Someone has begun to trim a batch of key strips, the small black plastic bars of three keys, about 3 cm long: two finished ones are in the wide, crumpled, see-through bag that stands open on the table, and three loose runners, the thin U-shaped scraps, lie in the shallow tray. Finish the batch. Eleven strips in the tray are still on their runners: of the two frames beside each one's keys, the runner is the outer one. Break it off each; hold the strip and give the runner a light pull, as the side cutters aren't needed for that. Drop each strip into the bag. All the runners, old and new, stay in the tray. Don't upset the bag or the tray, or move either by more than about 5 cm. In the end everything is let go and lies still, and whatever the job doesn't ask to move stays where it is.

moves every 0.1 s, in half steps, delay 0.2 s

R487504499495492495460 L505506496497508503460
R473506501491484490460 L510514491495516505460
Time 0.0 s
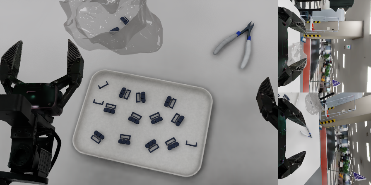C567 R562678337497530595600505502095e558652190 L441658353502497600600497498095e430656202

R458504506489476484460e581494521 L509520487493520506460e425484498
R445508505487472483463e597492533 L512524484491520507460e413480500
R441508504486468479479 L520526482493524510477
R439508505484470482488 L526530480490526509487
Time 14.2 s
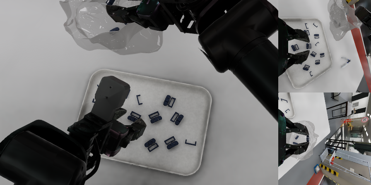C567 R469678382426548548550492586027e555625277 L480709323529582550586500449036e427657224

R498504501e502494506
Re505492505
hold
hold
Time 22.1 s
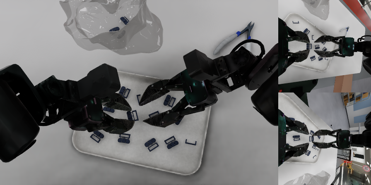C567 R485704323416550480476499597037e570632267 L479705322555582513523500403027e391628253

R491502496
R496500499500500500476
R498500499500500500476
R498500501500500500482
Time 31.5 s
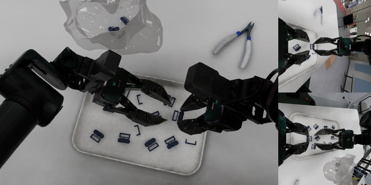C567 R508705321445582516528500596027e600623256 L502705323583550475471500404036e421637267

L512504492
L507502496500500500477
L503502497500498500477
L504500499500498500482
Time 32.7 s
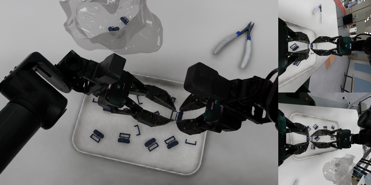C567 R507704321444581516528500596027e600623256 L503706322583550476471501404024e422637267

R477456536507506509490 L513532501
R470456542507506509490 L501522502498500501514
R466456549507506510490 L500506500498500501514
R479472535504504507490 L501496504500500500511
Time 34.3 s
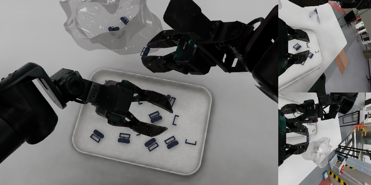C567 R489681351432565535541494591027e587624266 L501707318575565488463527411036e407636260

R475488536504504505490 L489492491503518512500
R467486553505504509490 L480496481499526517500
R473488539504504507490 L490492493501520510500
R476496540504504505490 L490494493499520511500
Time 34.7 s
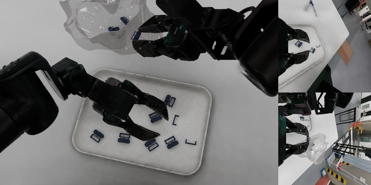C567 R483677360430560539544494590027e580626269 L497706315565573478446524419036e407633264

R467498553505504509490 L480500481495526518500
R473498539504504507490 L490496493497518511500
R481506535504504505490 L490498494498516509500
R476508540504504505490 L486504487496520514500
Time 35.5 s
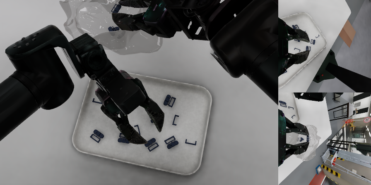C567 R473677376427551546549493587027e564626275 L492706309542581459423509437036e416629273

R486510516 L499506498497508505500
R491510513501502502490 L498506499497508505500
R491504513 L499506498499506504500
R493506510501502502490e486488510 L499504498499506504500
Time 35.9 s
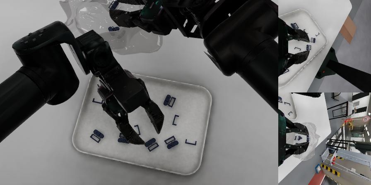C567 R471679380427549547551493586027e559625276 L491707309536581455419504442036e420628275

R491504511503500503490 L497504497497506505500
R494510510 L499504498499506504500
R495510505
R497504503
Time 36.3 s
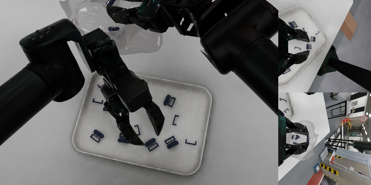C567 R470679383426547549551492585027e556624277 L490708308532582452416501446036e423628276

Le504490507
Le504490507
R497500497 L496500501
R495500497
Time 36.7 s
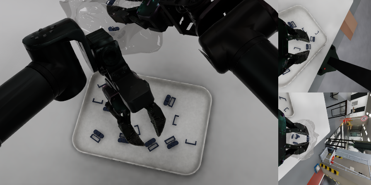C567 R469680383426547549551492585027e554623278 L491709308531582452416501446036e424627277

hold
hold
hold
hold
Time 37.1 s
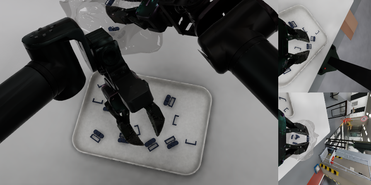C567 R469680383426547548551492586027e554623278 L490709308530582452415500447036e424627277

hold
R500500500500502500514 L500512500
R500498500500502500511 L500524500
R499498498500500500508 L499528498
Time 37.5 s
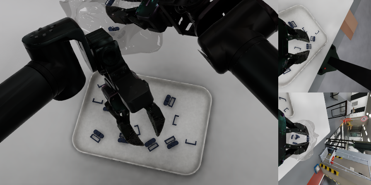C567 R469680383426547548551492586027e554623278 L490709308530582452415500447036e423626277

L499524496498498501500
L499518496
L499516496
L501510498500500500480
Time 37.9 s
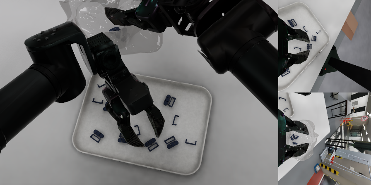C567 R469680383427547549551492585037e554623278 L490713308531582452416501446036e427627277

L499506498500500500480
Re506490507 L499504498500500500484
Re506490507 L499504496498502501490
R504502501 L499488496498502501490
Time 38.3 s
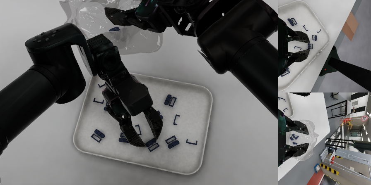C567 R469680383427547549552492585037e555623278 L490714308531582452416501446027e427628277

L499474496500500500490
L500478500499496498490
L500488500498496499490
L499496498498494499490
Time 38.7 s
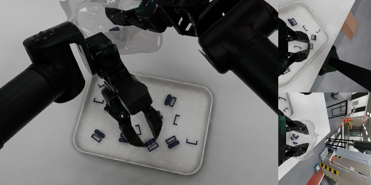C567 R469680383427547549552492585037e555622278 L490712308531582452416500446027e425627277

L502498499497494497490
L502498499497494497490
L502496499497492497490e487494499
R499476496498500501500 L500496500497492497490e485494498
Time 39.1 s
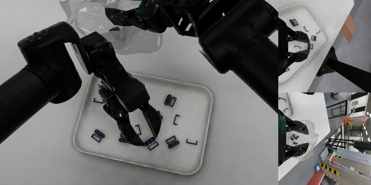C567 R469680383427547549552492585037e555622278 L490710308534581452418501443027e423627276

R499452490498500499500e540476510 L494498500498494499490
R500432479497500497500e557472509 L500496500497492497490
R505434467498498492500 L500498500497492497490
R502432464 L500498500497494497490
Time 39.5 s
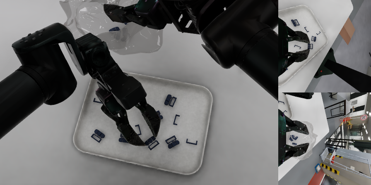C567 R469675382427548549553494585037e559620279 L490709308539579452421501438027e421627276

R510448454498498499500 L502496499497494497490
R518468439497498497500 L502496499497494497490
R522478436497500497500 L500498500497494497490
R521492434497500497500 L500498500497492497490
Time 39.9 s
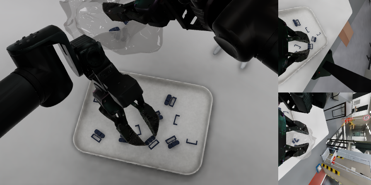C567 R471663373429552547552494585037e572617278 L490708308543577453425502434027e419627275

R522502431497498497500 L500498500497492497490
R526510428495498497500 L500496500497494497490
R527514432495500497500 L502496499497494497490
R527516434497500497500 L500498500498494499490
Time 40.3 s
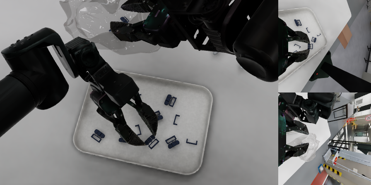C567 R476662359430555546552495585037e583618273 L490708308547575453428502431027e417628274

R527518432497500497500e535520461 L500498500498494499490
R527522432495500495500e532520460 L502496499497492497490
R527522432495500497500 L500496500497492497490
R528522436495500497500 L500498500497494497490
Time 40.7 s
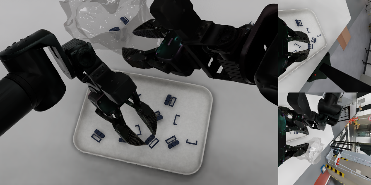C567 R482665346432558545552495585037e591620266 L490707308550573454431501427027e415628273

R529524434 L501498502497494497490
R527522434497500497500 L500498500497494497490
R529524434495500495500 L498498501497492497490
R527524434495500495500 L500498500497492497490
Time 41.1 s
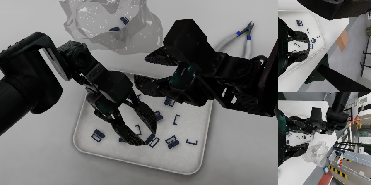C567 R488669333433561543552497585037e598622258 L490707308554571455434502425027e414628272

R529524434 L500498500497494497490
R527524432495498497500 L500496500497494497490
R525532435495498495500 L499496502498492499490
R524538437495500495500e521506457 L499498502498492499490
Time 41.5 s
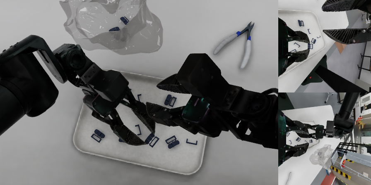C567 R494674320435564542552497585037e605621250 L490706309557569456438501421027e412629271

R522542436495500497500e518508453 L502496499497494497490
R514552453495500497500 L500498500497494497490
R505564465495500495500 L498498501497494497490
R500568471495500495500 L498498501497494497490
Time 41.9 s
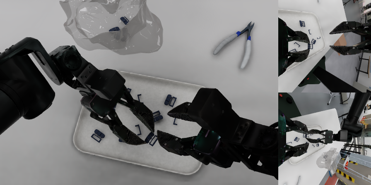C567 R498681309437566540552498585037e609621243 L490705309560568458442501418027e410629270

R497544480
R493536491 L500498500499496498490
R492534502498500499500
R491536498 L500500500498498499490
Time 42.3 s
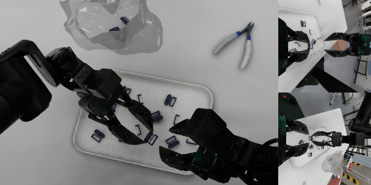C567 R498691304438569538552499585037e609624240 L489705309563566459445501417027e409629269

R492530502 L502498501
R494524500498500499500 L502498499499496498490
R496520499
R496516499
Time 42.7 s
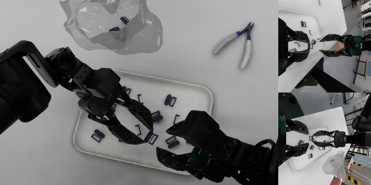C567 R497697305439570538552499585037e606627241 L490705309564565459446500416027e409629268

R496516501
R496518499 L501498502
R496518499498500499500 L501498502498498499490
R497512497
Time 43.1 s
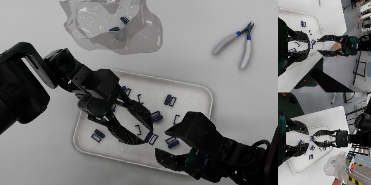C567 R496700305439570537552499585037e605628241 L489705309565565460447501415027e408629268

R498504499
hold
hold
hold
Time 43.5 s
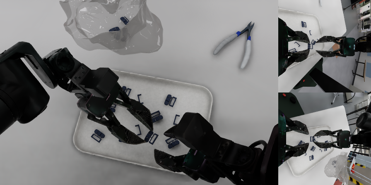C567 R496702305440571537552500585037e604629242 L489705309565564460447500415027e408630268

hold
R493504504
R488506508
R486506510
R486506510
R490504507
R493502504
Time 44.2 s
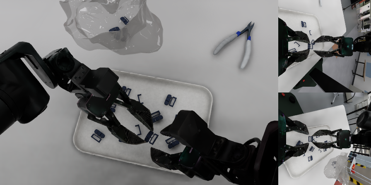C567 R493703307440571537552500585037e602631243 L489704309565564460447500415027e408630268

R497502505500500500477
R499502502500500500477
R499500502500500500482
R498500501500500500491
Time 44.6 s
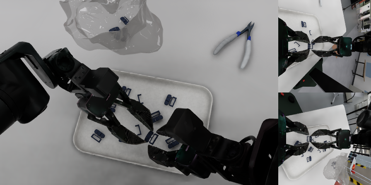C567 R492704307440571536552500585028e600631244 L489705309565564460447500415027e408630268

R504498499500500500491
R507496496500500500491
R514494492
R518494489
R503504495 L494484510501488504490
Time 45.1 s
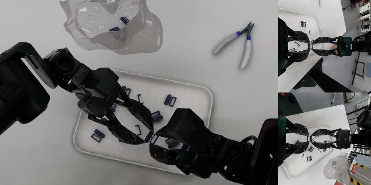C567 R493703307440571536552500585024e600631244 L490704309565564459447500415027e408630268

R483510505 L495466518501476504490
R477524506 L491452534502472501490
R485536506 L490452544501472502490
R492534500 L489462543501478502490
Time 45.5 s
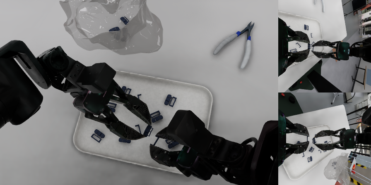C567 R492705307440571536552500585024e600632243 L489700313568565468458499409027e402627266

R495528497 L491466548503476503490
R498524499 L487466558503472503490
R499520498 L487468549502478501490
R499510498500500500514 L487470551501476502490
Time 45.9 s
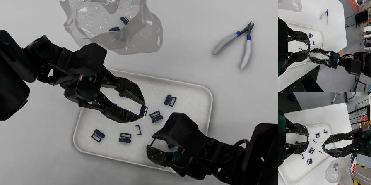C567 R491710308440571537552500585024e597634244 L486693322572567482476499403027e396624264

R498500499500500500514 L485470558501472504490
R498496499501500502511 L487470551503476503490
R498492501498508499505 L487470551503476503490
R501488504494514493500 L485470558501472504490
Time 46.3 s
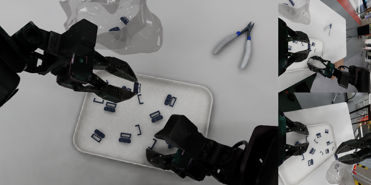C567 R490712307440571537552500585034e597635244 L483688333572569496495499400027e394621264

R495484505495512495500 L487470551502478501490
R497482513493514496500 L488472553502478501490
R501486518490520493500 L484474563501472504490
R498484521494518493500e466524503 L490474553502476501490e513504509
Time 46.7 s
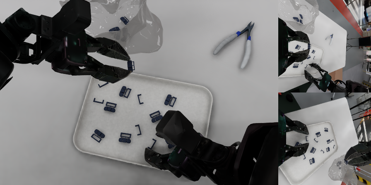C567 R491711308446575538560502580037e594636244 L480683344570571509513500401027e394619265

R500488523492518494500e459526501 L492476554502476501490e515508510
R502492522490522493500 L486482562501472502490
R501490525492520494500 L488482553501476502490
R500494523492520494500 L485486558501476502490
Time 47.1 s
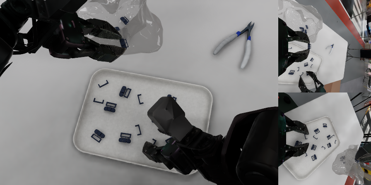C567 R492709311457581539570503571037e587640246 L477679356565572523532501405027e396619267

R505498526489522491500 L485492566501472502490
R500498521490518494500 L488494555501476502490
R501496527492520494500 L485502552501476502490
R505498524492520492500 L480512555501474504490
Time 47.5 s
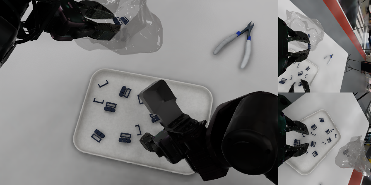C567 R492709315467586539579503561037e578644248 L473677367559573534548503412027e400620270

R500498521490518494500 L485512550501478502490
R502500514495510497500e492490523 L494506529500488500490
R501500512497508497500e503486524 L489510522501488502490
R510502514496510493500 L488516522501486502490
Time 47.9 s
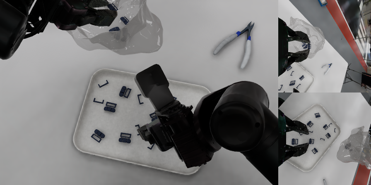C567 R493708319476590537587502550037e568646250 L470679377551574544562504421027e406621274

R501500512495510497500 L490518517501488502490
R501498510498508499500 L491516513501490502490
R502500508497506497500e502490516 L493512510500494500490
R502500506498506499500e505488517 L494512510500494500490
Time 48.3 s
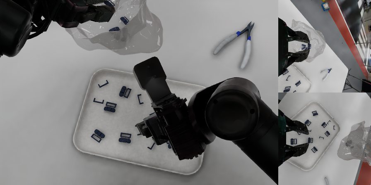C567 R493708321481591536590502545037e567644254 L468681382546574549568505427027e409622275

R507500510499504496500 L494510510500494500490
R506502507497504497500 L496510509500494500490
R502500506499504498500 L493510512501492502490
R501500504 L498506507
